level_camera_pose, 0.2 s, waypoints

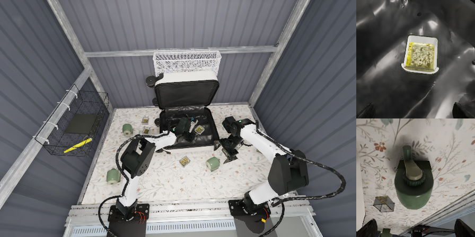R 220 751 364, -32 93 -15, 44 1 -90, 86. L 78 800 545, 48 71 52, 78 -7 -62, 86. Camera 873, -1 76 65, 100 2 0
R555688341468593485544501410086 L520700386548571552578493438086

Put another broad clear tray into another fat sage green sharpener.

L522696388551567554577493436086
